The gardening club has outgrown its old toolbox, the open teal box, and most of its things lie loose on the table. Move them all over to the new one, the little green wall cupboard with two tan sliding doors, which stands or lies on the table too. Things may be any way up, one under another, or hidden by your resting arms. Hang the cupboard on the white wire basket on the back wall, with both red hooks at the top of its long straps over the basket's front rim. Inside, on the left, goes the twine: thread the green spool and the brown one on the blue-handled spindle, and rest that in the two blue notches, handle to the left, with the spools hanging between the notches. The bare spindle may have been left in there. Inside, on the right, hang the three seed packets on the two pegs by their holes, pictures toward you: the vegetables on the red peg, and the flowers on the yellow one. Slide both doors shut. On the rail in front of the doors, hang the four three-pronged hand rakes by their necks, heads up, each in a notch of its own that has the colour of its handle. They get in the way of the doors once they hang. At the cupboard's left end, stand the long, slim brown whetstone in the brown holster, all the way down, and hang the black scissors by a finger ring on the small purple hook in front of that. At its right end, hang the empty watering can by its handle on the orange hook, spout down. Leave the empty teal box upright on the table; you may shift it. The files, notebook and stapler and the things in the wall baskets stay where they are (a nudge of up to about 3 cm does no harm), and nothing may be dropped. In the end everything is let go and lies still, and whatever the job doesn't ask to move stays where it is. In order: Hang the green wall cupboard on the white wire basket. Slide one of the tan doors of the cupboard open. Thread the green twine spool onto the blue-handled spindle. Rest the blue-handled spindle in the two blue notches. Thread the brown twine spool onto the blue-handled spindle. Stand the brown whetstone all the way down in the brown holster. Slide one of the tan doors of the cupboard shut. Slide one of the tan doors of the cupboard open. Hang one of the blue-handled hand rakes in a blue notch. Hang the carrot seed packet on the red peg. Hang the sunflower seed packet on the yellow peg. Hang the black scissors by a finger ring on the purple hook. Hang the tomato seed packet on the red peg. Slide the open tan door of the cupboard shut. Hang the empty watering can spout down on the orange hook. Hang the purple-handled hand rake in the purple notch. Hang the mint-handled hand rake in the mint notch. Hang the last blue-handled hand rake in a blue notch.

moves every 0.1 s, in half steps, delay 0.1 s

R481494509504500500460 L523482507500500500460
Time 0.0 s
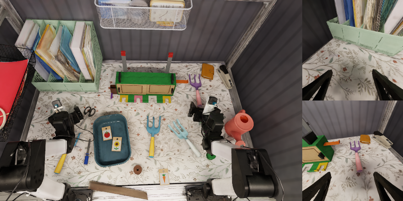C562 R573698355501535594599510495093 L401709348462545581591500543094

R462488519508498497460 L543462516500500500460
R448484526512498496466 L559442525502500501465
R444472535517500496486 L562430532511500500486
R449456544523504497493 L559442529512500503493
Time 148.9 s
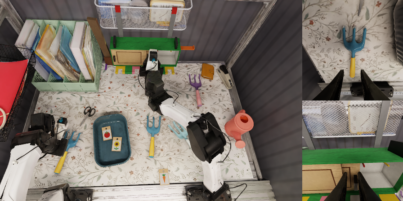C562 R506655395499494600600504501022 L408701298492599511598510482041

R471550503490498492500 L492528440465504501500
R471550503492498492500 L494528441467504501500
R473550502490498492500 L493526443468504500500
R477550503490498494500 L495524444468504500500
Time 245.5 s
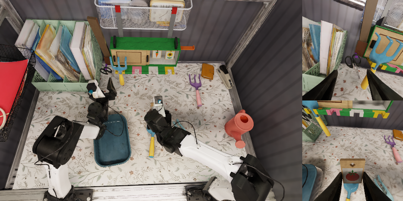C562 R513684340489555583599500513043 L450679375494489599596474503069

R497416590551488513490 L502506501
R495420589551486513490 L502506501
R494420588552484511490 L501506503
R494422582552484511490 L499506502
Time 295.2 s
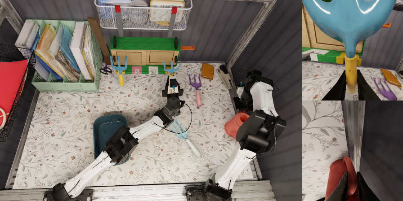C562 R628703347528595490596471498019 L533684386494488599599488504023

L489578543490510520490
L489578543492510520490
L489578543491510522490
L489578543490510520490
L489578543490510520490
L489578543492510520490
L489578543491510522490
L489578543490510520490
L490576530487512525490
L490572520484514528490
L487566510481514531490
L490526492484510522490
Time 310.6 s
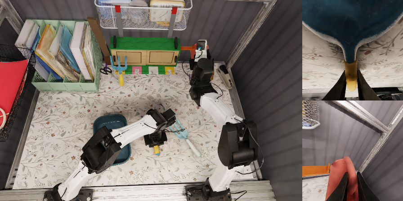C562 R569649400534504594589466470018 L515723306509597478598496521023

R489498511508500501490 L498492499
R489496511508500501490 L499494502
R489496511508500501490 L502496505
R492494510508500501490 L502496505
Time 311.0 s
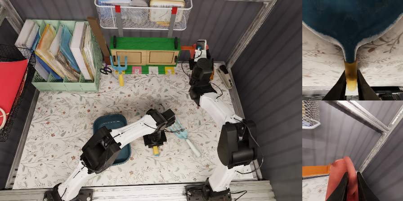C562 R569650400534504594589466469018 L515722305508597476598497521023

R495488507508500501490 L503498503
R499484502508502501490 L503498503
R500484500506502500490 L503500503
R500492500 L503500503
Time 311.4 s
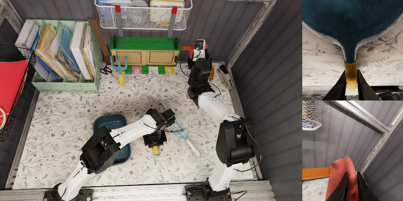C562 R568650401534502594589467469018 L515722306508597477598497521023

L503500503
R500506500 L503500503
R500506500 L503500503
R500506500 L503500503
R500506500 L503500503
R500506500
R500506500
R500506500
R500506500
R500506500
R500504500
R500506500
R500504500
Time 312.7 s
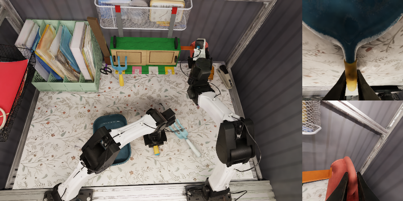C562 R568648401534500594589468467018 L515722306509597477598496521023

hold
R492502499499498502490
R483498499499496502490
R477498499
R473496497502494501490
R475494498502494501490
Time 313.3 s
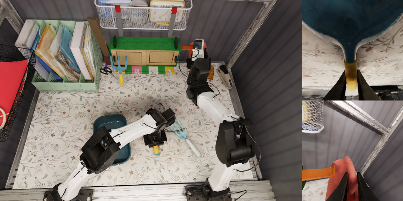C562 R566649401533501594589467469018 L515722306509597477598496521023

R477492499504494502490
R477494499504494502490
R472494499504494502490
R468494500504494502490
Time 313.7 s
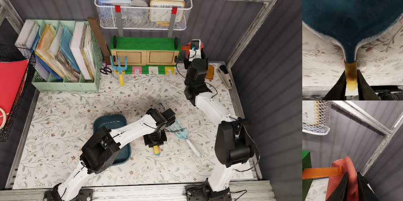C562 R562649401531501595590467471018 L515722306509597477598496521023

R468492500504492502490
R468490500504494502490
R471488501504494502490
R473488502504494502490
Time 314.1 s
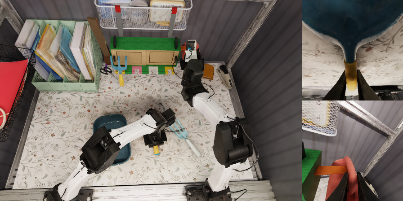C562 R557650401528502596591467474018 L515722306509597477598496521023

R476486501504494502490
R482486501504496502490
R488488502
R497492503
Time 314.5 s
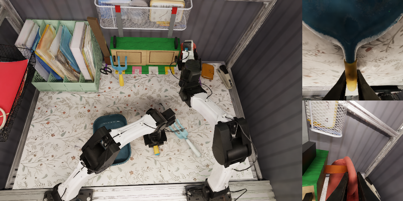C562 R554650401526502597591467476018 L515722306509597477598496521023

R503498503502500501490
R503498503
R503502503
R506506502500500500490
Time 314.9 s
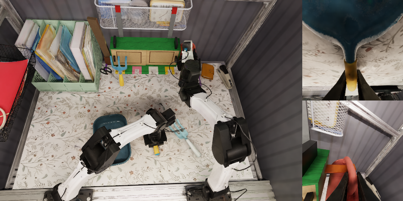C562 R554651401525502597591467477018 L515722306509597477598496521023

R506504502
R506502500
R506500500
R506502500
R506502500
R506500500
R504500500
hold
R502500501502500501515 L500500500500500500522
R503502499500500500515 L500500500500500500522
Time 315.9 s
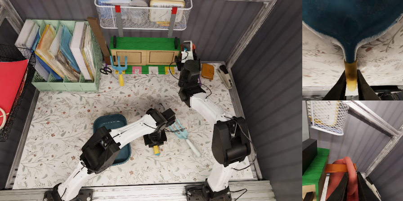C562 R554652401525502597591466477018 L515722306509597477598496521023

R503502499500500500513 L500500500500500500519
R500506500
R500508500 L498474504
R498506499 L496450509
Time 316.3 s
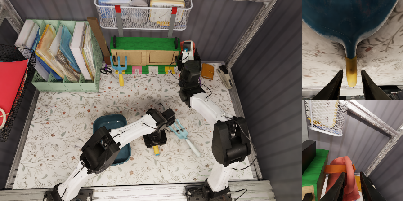C562 R554651401526501597591467476032 L515721306509597477598496521044

R498506499 L492424510
R498504499 L485410505
L481428494495500507500
L452442495501504507500
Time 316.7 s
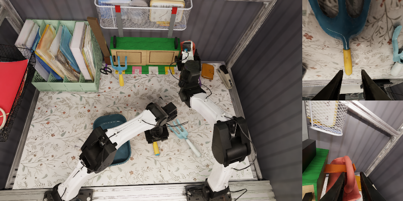C562 R554651401526501597591467476032 L517712310512597479597493522044

L425460499510506508500
L404464506518508510500
L406460522526508506500
L416462530532510502500
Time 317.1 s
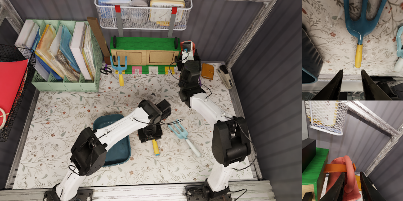C562 R554652401526502597591467476032 L506705309508598481598496521044

L420468532532510502500
L418474531531512504500
L417472533533512505500
L419474533533512505500
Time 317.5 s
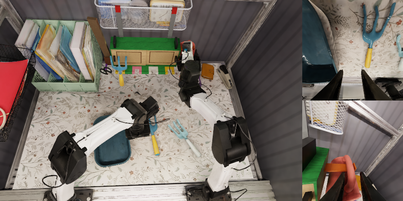C562 R554652401526502597591466477032 L493700313506600494598495518044

L417474533533512505500
L416474535534512506500
L417476533533512505500
L416480535534512506500
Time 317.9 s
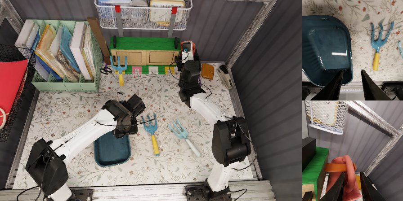C562 R554652401526502597591466477032 L480695316505600507599494514044

L416482536534512506500
L418484535534512508500
L417484537534514508500
R498498499 L418486540536514508500
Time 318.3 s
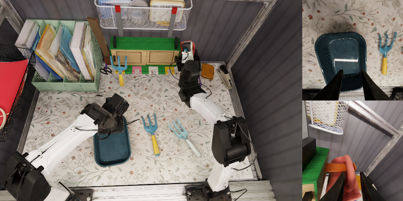C562 R554652401526502597591466477032 L466692320504598520599494511044

L419488538536514508500
R495498491 L419488538536514506500
R494498484 L420490541536514506500
R492498477 L420490541536514506500
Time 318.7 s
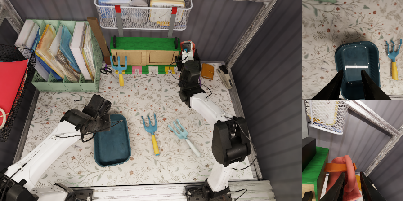C562 R554653401526503597591466477032 L452691323503594533600494507044

R488488462 L423490544536516506500
R483474452506500502500 L426490543536518506500
R486462446509500504500 L433488541536518506500
R492456458511502505500 L459488535531518504500
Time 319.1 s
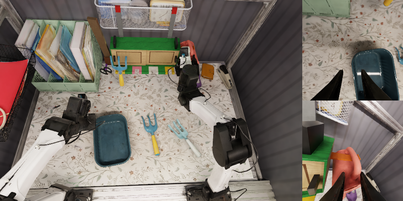C562 R552657397524507597591464480032 L436691327501589545600497505044

R496460464511504505500 L471488533527516503500
R498468469509504504500 L476488531525516502500
R496474468507504503500 L471490527523512501500
R495472470507504503500 L476490522521512502500
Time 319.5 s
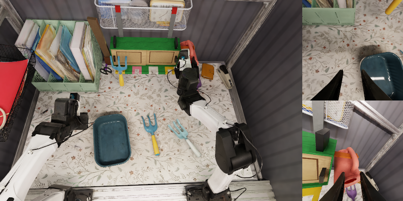C562 R551655392523506597591464480032 L429690330501585553600498500044

R496468472509504504500 L484488524521512502500
R499468476509504504500 L489490521519510501500
R498470478509504504500 L490492520517508501500
R500472478509504504500 L490492518517508501500
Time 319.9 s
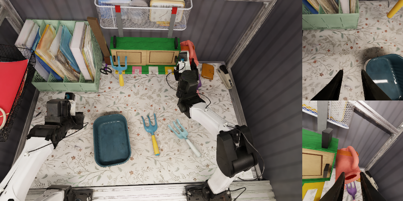C562 R550655390523506597591464480032 L425690332502582557600499498044

R498472480509504504500 L489490517517508501500
R498470480509504504500 L491492516516508502500
R499470482509504504500 L496490516514506502500
R500470485507504503500 L503492514513506501500
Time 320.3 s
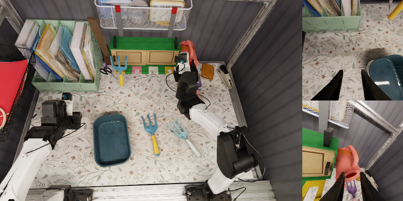C562 R550655388524505597591465480032 L422690332502580560600499497044

R502470486507504503500 L504492512511506500500
R501472487507504503500 L504492510511504500500
R501472487507504503500 L502494510511504500500
R500476489507502503500 L502494510511504500500
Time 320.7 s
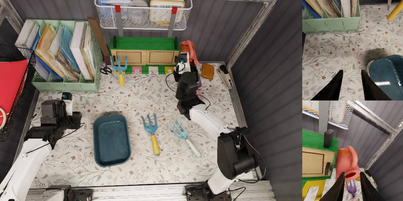C562 R550654388524504597591465479032 L422690333503579561600500496044

R502484494 L502494510508502501500
R501496498 L501492509506502500500
L502496505
R500504500 L501498503
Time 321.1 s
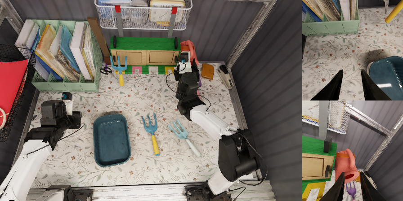C562 R550651386525502597591467477032 L422689334503577564600500495044

R499506502
R499504502
hold
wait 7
R514524493485500505515
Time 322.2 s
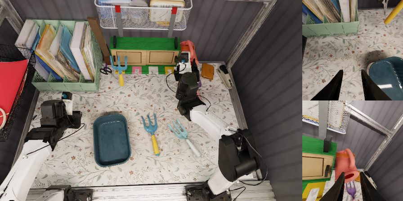C562 R550651386525502597591467477032 L422689334504577564600500494044

R530546484473500508515
R543564475460500512508
R549568466457500515500
R548574464454498518500
